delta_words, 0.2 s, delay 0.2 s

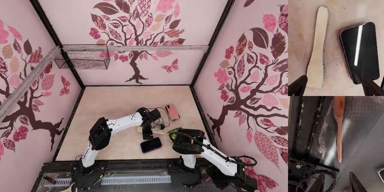R 397 826 68, 0 100 0, 43 0 -90, 39. L 38 819 331, 15 99 -3, 3 -3 -100, 89. Camera 893, 0 77 64, 100 0 0

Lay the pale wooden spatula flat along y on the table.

R right 0 open 1 L right 11 down 3 away 30 tipaway 1 cw 8 tipright 4 close 26
